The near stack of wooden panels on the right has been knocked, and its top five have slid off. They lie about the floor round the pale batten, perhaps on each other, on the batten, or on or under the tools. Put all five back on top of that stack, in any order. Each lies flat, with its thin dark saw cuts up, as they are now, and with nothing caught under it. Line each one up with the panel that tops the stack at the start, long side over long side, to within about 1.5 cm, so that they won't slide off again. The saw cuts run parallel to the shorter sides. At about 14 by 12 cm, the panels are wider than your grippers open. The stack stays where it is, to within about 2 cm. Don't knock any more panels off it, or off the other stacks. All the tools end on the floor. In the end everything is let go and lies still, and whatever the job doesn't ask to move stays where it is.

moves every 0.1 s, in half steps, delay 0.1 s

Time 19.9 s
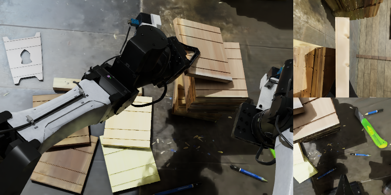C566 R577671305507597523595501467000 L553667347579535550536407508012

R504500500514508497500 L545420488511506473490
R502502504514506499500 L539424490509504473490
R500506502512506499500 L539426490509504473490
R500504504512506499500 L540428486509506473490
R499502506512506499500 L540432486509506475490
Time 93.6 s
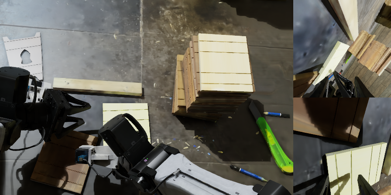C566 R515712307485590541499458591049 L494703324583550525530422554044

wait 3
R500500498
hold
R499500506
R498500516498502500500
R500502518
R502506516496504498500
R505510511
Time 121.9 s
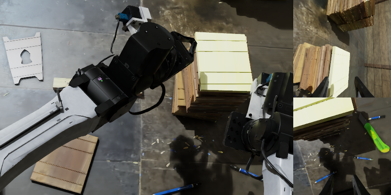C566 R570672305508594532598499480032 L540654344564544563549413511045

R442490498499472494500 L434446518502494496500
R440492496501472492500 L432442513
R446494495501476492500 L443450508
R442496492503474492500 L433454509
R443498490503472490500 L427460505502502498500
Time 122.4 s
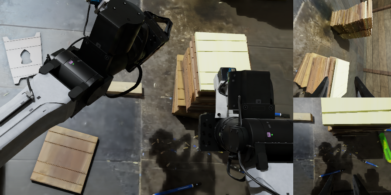C566 R558670305504593536600496500033 L529648350561544566547413514045

R451500491501476492500 L442468498
R449506491503474492500 L432484495498506500500
R445510488503472490500 L427504489494510499500
R451510489503474492500 L439512484494510501500
R449518489505474492500 L438530480490510501500
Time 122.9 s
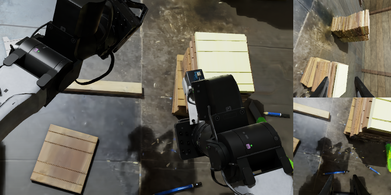C566 R544668304498592540596491525033 L514646354561544566545412516045

R447524491505472490500 L445540470488514501500
R453524491505474492500 L459538468490514499500
R446526493505474492500 L457546468488514499500
R442528494507472491500 L459550464488514497500
R448528495507474491500 L469538465490514497500
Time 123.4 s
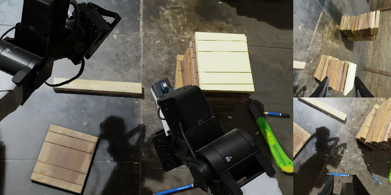C566 R533670301493590543589487543033 L505655352564550558546414523045

R444534494507474491500 L467542465490512495500
R440540496509472491500 L472544461491512493500
R446536497509474491500 L476540463493510493500
R442540496511474491500 L476544463493510493500
R438540498513470491500 L476540463495510491500
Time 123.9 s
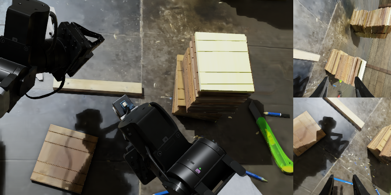C566 R523674299488589544579482558033 L498666348566554551545416530045

R444540496511472491500 L479534468497508492500
R440544496511472491500 L477538466495506491500
R434546497515470491500 L478538464495506491500
R438544496513470491500 L479534466495506491500
R436548494515470491505 L476538461495504491500
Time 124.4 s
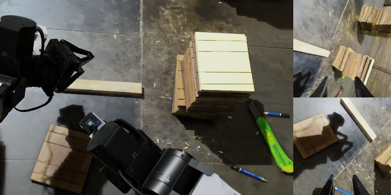C566 R509682296482587546564475573033 L492679342569557545543418538045

R432548493517468492505 L476538461495502491500
R437546492517470494500 L476538461495502491500
R437550490519468492500 L474538461495500491500
R433550489521468494500 L472536461495498491500
R437548490519470494500 L476534463495498491500
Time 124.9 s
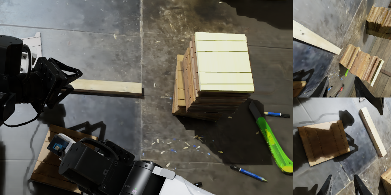C566 R497690294475584548547467582037 L487689336570558542539420544045

R435550487521470494500 L474532463495496491500
R433550485523468494500 L474532463497496492500
R439548484520470496500 L475528465495494491500
R443548482520472496500 L475526467495494493500
R449540485520474498500 L481516472499494494500
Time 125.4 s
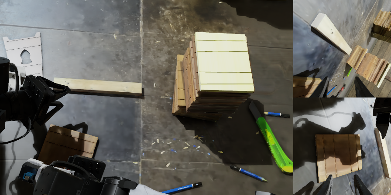C566 R485699290469581550529458586037 L481698331569559542536422551045

R453538483518476498500 L481516474499494494500
R461534484516480498500 L484514474499494494500
R471530487514484497500 L488510479499496494500
R479528488514486497500 L492506481499496494500
R485526488512488497500 L494506483499498494500
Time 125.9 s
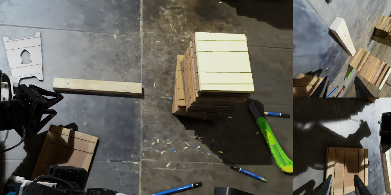C566 R477703288463577551519452586037 L478701329568559544533422553045

R491528489511490495500 L494508481
R493526489509490495500 L494508481498498496500
R495528489509492495500 L494512479
R495528489509492495500 L494514479496498496500
R499526490507492495500 L496512481496498496500
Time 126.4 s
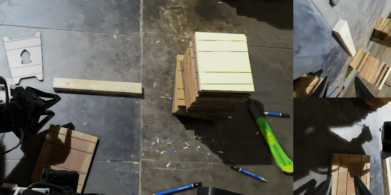C566 R473705286459575552513448584037 L476703328567558546531421553045

R505524492507494495500 L498510482496498496500
R509520495504496496500 L500508482494500495500
R509520493505498494500 L500508482494500497500
R511520493503498494500 L500508482494500497500
R511520493503498494500 L500508482494500497500
